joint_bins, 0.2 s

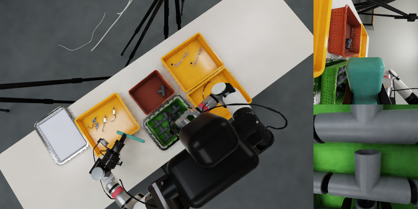R joints -58 -31 83 -111 -32 74 5, 154 -11 22, 4 13 -99, 6 -99 -13, 32. L joints -5 45 13 -81 129 77 105, 299 278 198, 56 -81 -17, 10 -14 98, 28. Camera 244 81 1271, 9 -6 -99, -58 -81 0

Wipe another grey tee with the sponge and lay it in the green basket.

128 128 128 128 128 128 128 227 128 128 128 128 128 128 128 0
